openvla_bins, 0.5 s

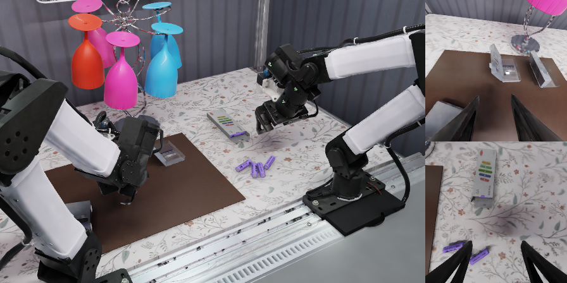R 154 -41 1076, -25 45 86, 86 -30 41, 77. L -218 66 924, -38 4 92, 86 -35 37, 51. Camera 621, 0 -84 -54

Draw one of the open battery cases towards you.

111 156 70 73 117 90 183 127 128 127 129 127 128 140
